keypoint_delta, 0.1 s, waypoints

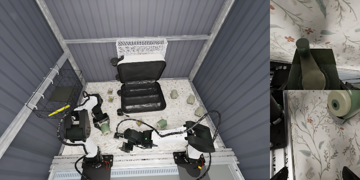R -102 791 216, -70 70 12, 15 -2 99, 79. L -233 785 315, 24 87 -43, 89 -2 46, 62. Camera 873, -1 76 65, 100 2 0

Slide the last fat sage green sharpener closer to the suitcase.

R500498499499500505498500496 L479507508473502475482498506
